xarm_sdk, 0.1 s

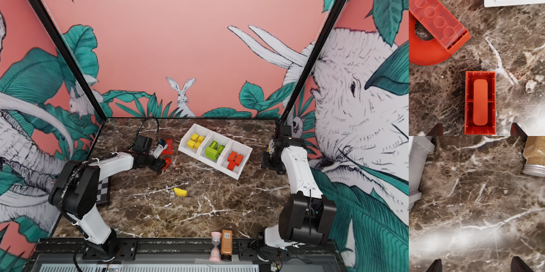R 298 -355 163, 23 -5 -97, -18 -98 1, 55. L 384 158 55, 43 -30 -85, -56 -83 1, 54. Camera -118 -61 887, 63 -1 -77, 0 -100 1
right.set_servo_cartesian([298.2, -355.1, 162.8, 179.6, -13.5, -10.2])
right.set_gripper_position(511)
left.set_servo_cartesian([384.2, 158.2, 55.4, 179.2, -31.6, -33.9])
left.set_gripper_position(504)

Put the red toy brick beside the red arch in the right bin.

right.set_servo_cartesian([298.1, -355.1, 163.1, 179.6, -13.5, -10.2])
right.set_gripper_position(510)
left.set_servo_cartesian([394.7, 144.9, 24.9, 179.3, -31.9, -34.9])
left.set_gripper_position(511)
